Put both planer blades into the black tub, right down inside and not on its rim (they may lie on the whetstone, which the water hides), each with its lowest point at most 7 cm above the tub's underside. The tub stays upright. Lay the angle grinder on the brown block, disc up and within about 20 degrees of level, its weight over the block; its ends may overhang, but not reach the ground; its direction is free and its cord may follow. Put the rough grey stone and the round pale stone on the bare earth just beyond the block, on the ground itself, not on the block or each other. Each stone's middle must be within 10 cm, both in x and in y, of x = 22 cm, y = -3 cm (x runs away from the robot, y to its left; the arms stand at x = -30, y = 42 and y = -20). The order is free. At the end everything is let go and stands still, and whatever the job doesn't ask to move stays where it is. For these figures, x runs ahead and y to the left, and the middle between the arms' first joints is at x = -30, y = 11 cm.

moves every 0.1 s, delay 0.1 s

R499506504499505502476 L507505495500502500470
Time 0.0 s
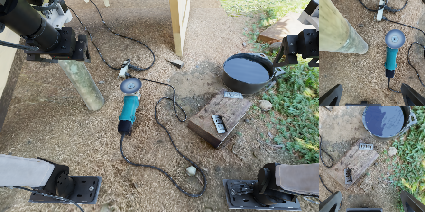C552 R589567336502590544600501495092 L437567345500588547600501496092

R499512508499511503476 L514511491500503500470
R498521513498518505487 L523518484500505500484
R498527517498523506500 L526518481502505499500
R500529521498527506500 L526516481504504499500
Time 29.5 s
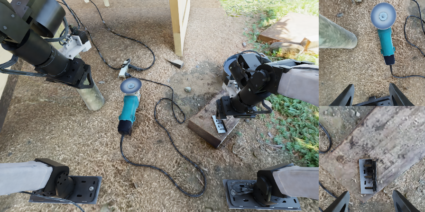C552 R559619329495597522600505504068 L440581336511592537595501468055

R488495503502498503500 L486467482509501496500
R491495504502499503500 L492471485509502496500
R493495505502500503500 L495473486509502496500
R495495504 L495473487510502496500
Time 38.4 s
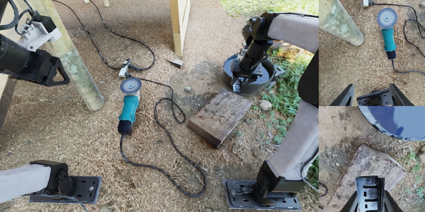C552 R579615367501600509597502475036 L431569328514589543595500470055

R524484559514509501490
R524484556513510501490
R524484556513510501490
R524485553512510502490
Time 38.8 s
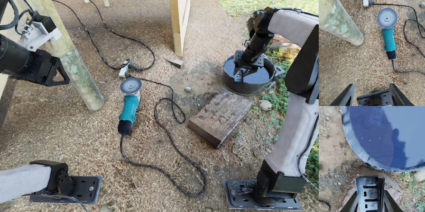C552 R586614382502599517595504469036 L431569328514589543595500470055

R524487549511511502490
R524492547510511502490
R523496545509511502490
R519506542509511502490
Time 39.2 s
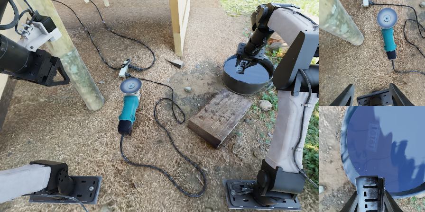C552 R594615397503597524592506462036 L431569328514589543595500470055

R516513537509511502490
R512520531509511502490
R511521532511511501490
R510509531513509501490
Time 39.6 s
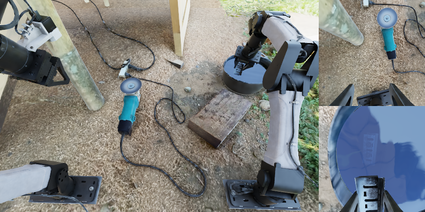C552 R597625403503597523589507455036 L431569328514589543595500470055

R510511531512508500490
R510512530512506500490
R510513529511506500490
R510513526510505500490
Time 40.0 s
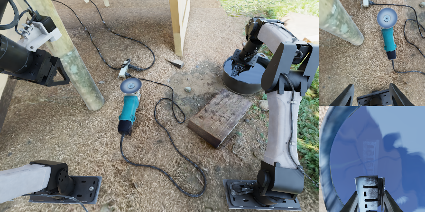C552 R597631407504597525587509451036 L431569328514589543595500470056

R510508526510504499490
R509505525509504499490
R509501522509504499490
R508499522509503499490
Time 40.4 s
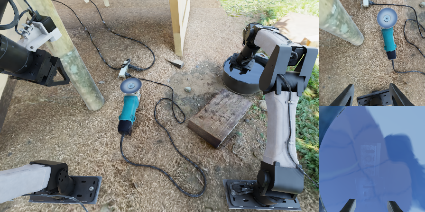C552 R597637409504597526586510451036 L431569328514589543595500470056

R509496522509503499490
R509499521509503499490
R509500521508503499490
R509501520508504499490
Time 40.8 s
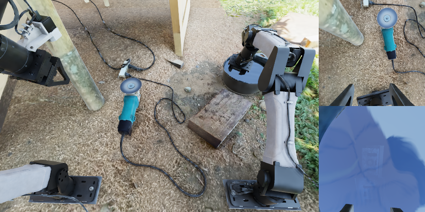C552 R597639410503596527586511451036 L431569328514589543595500470056

R510499518507504499490
R510497517507504498490
R510496515506503498490
R510496515506503498490
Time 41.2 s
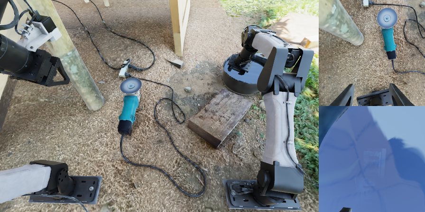C552 R597640411502596529586513451036 L431569328514589543595500470056

R510496515506503498490
R510495514506504498490
R510494513506503498490
R509492510505503498490
R508492508504502498490
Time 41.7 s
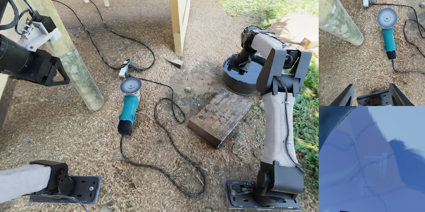C552 R598641413503595530586513450036 L431569328514589543595500470056

R505493506503502498490
R502495504
R498497503
R497497502
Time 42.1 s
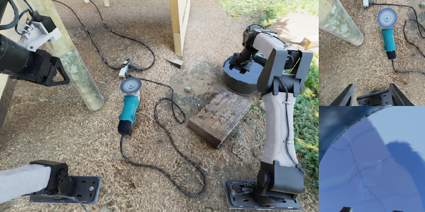C552 R600640414505594533585513448036 L431569328514589543595500470056

R497498501
R496500500
R497500500
R497500500
R498500500
hold
R499500499500499501514
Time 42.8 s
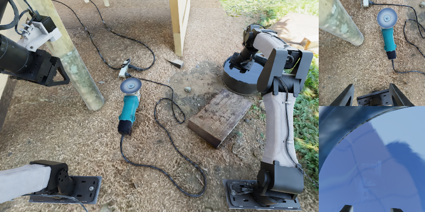C552 R601639415506594533584513448036 L431569328514589543595500470056

R499500499500499501513
R499500499500499501511
R499501497
R499500497
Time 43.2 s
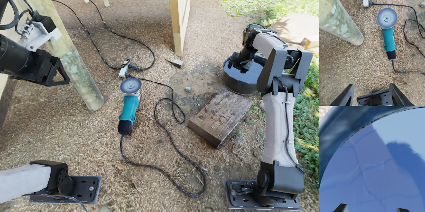C552 R600639416505594534585514448048 L431569328514589543595500470056

R499500497
R499487490
R498473484
R500456470
R503440461
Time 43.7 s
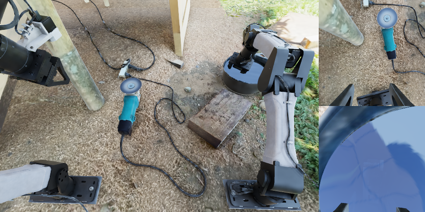C552 R599638414505594534585514449048 L431569328514589543595500470056

R508436456502496498540
R515440456504493497540
R519455456505490496521
R520467463507487496500
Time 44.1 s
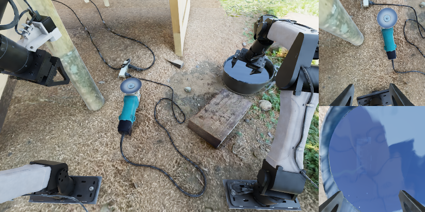C552 R601624399505595531587512451087 L431569328514589543595500470056

R519476467507485496500
R518479470509484496500
R517482472510484496500
R517484472511483496500
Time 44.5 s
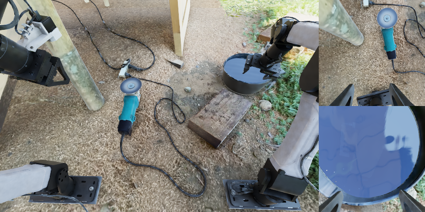C552 R608621385505595532592508461087 L431569328514589543595500470056

R517487474511483496500
R516491474511483496500
R514495475511483496500
R513498476511482496500
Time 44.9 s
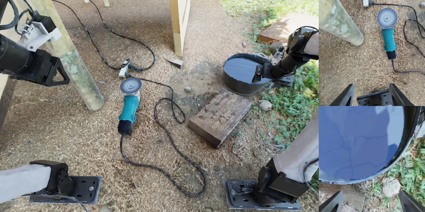C552 R614623372503594535596507473087 L431569328514589543595500470056

R512501478512482496500
R511503480512483496500
R506498490511486497500
R505496495511487497500
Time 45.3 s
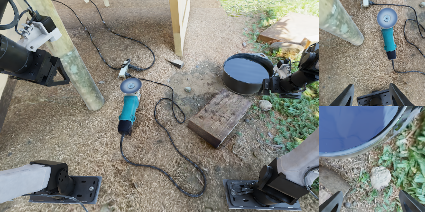C552 R619629361500593538599506485087 L431569328514589543595500470056

R504495498511488497500
R503497494510489497500
R503497494509491498500
R501492500509492498500
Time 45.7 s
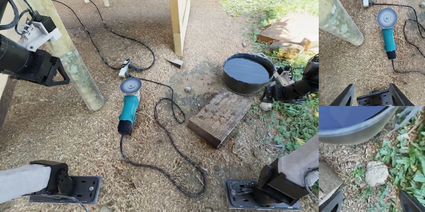C552 R621633357499591540600504494087 L431569328514589543595500470056

R501490502509493498500
R500490502508494498500
R500492500508495499500
R500493499507495499500
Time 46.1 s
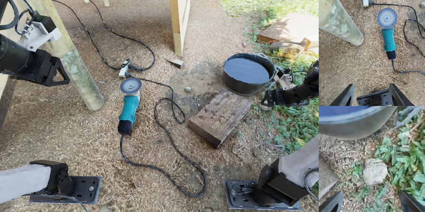C552 R621634355498591542600502499087 L431569328514589543595500470056

R501493499507495500500
R501492500507495499500
R500491502507496500500
R498490503506497500500
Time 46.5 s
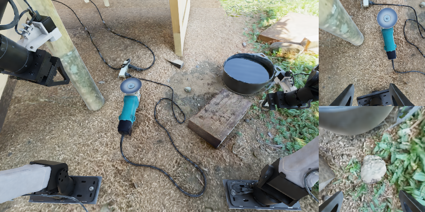C552 R622636353498590543600501502087 L431569328514589543595500470056

R497489504506497501500
R497489504506498501500
R497489504506498501500
R497489504506498501500
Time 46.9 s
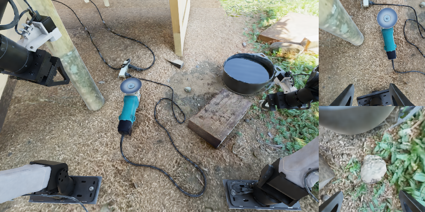C552 R622636353497590544600501503087 L431569328514589543595500470056

R498490503505499501500
R499492503504499500500
R499497501
hold
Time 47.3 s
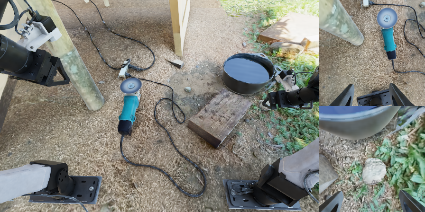C552 R622633354496588548600501505087 L431569328514589543595500470056

hold
hold
hold
R502506503
R503511507
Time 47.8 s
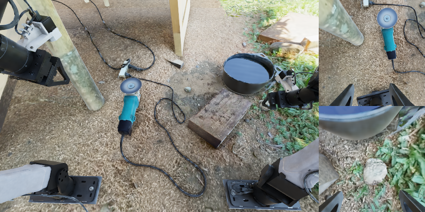C552 R622633354496587549600502505087 L431569328514589543595500470056

R503520511
R502527513498501501500
R501530513497502502500
R501527513498502501500
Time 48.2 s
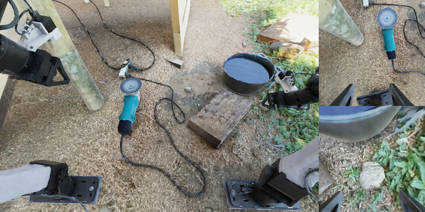C552 R623637356497587550600501505087 L431569328514589543595500470056

R501521514
R500518513
R500517511
R500515509
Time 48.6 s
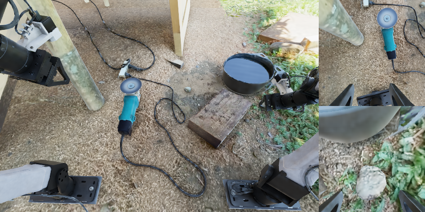C552 R623641359497586550600501505087 L431569328514589543595500470056

R500515508497502500500
R499516509497501500500
R499517509497501500500
R500515509497502500500
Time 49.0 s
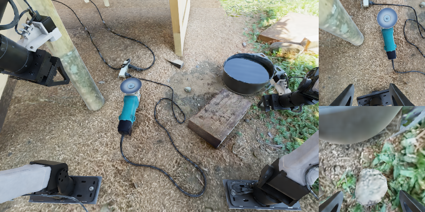C552 R623643360496586550600502505087 L431569328514589543595500470056

R502512508498502500500
R502509508
R502509507
R502509506497502499500
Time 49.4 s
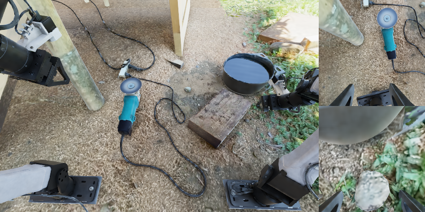C552 R623644360496586550600502504087 L431569328514589543595500470056

R501509506497501500500
R501507504
R502504502
R502502500
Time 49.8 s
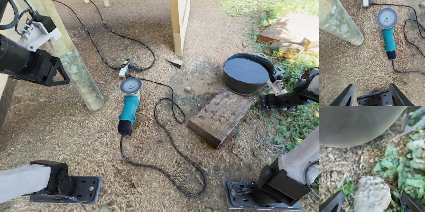C552 R623646362496587549600502504087 L431569328514589543595500470056

R501502499
R500502498
R500502498
R499502498
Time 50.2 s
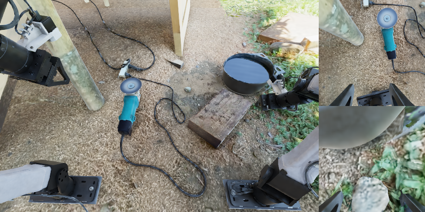C552 R624646362497587549600501504087 L431569328514589543595500470056

R499502498
R499502498
R499502498
R499502498
R499502498
R499502498499500500460
R499502498499500500460
R498500498500500500463
R499499499500500500479
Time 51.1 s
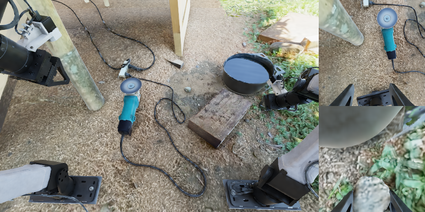C552 R624647362498588548600501503053 L431569328514589543595500470056

R499499499500500500480
R499499499500500500480
R498499498
R499499499
R499483499
R499468499
R497444501
R497422506502499499490
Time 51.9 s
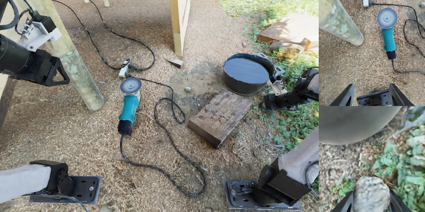C552 R623646360496589545600503503053 L431569328514589543595500470056

R500430511504499498490
R491431515504498498490
R479438514
R468446516500498500490
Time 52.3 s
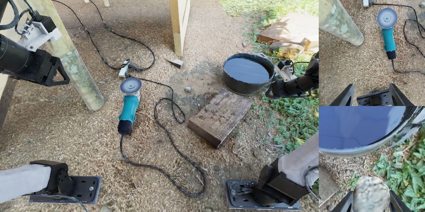C552 R622628363496589546600502505053 L431569328514589543595500470056

R466447521
R477458515503500499490
R479466516503502499490
R477470518503502498490
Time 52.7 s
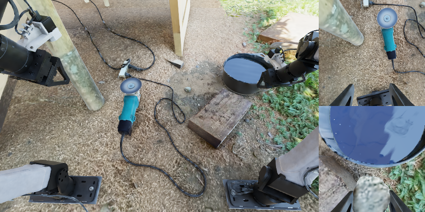C552 R610619369493590542600503509053 L431569328514589543595500470056

R472472524504502498490
R466475529505500498490
R468479529505501498490
R470485529504502499490
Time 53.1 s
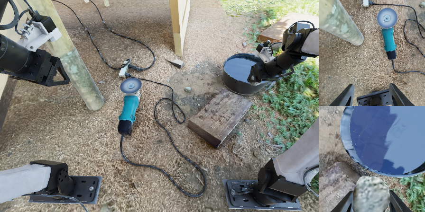C552 R599615374493591542599503511053 L431569328514589543595500470056

R471489529503503499490
R470491530502503499490
R470490530502502499490
R469489531503502499490
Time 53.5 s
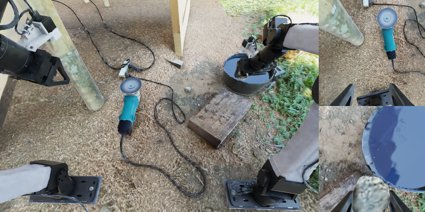C552 R587615381493591541599502513053 L431569328514589543595500470056

R469489530503502499490
R469490529503502500490
R469491529503502500490
R469492529503502500490
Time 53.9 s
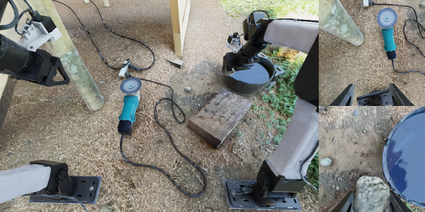C552 R575614389492591540599502514053 L431569328514589543595500470056

R469496529502502499490
R469499529502502499490
R471506528
R473511526502502500490
